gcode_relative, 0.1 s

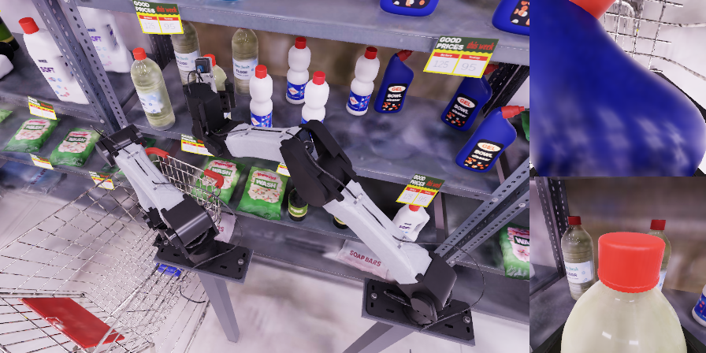R 405 340 167, 97 26 -1, 26 -97 4, 79. L 124 428 -343, -3 -3 -100, -8 -100 3, 87. Camera -249 22 672, 60 16 -79, 26 -97 0

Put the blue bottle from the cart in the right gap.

T1 G91 G1 X0.0 Y0.0 Z0.0 A0.0 B0.0 C0.0 S38.5
T2 G91 G1 X0.5 Y0.3 Z0.0 A0.0 B0.0 C-0.1 S46.9
